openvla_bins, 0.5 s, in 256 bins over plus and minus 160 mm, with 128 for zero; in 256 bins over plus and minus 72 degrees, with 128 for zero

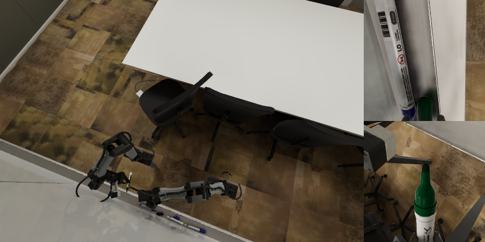R -349 392 1145, 61 48 63, -79 33 51, 13. L -189 547 1157, -21 68 70, 42 -58 69, 25. Camera 1305, 0 -35 -94

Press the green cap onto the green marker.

128 128 128 128 128 128 0 128 128 130 128 128 128 65
